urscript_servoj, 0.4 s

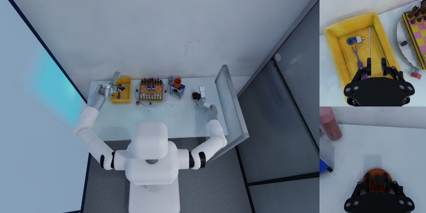R joints 45 42 -58 -50 62 7 7, 666 -378 21, 85 16 -50, 18 -98 0, 28. L joints -70 47 68 -71 -75 49 2, 650 283 152, 64 -21 -74, -31 -95 0, 21. Camera -175 -29 1339, 47 -1 -88, 0 -100 1
servoj([0.7923, 0.7407, -1.0128, -0.8710, 1.0805, 0.1221, 0.1298]) # right
rq_move(153) # right
servoj([-1.2287, 0.8153, 1.1933, -1.2309, -1.3123, 0.8470, 0.0262]) # left
rq_move(178) # left

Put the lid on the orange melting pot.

servoj([0.7976, 0.7395, -1.0136, -0.8639, 1.0804, 0.1261, 0.1340]) # right
rq_move(221) # right
rq_move(174) # left
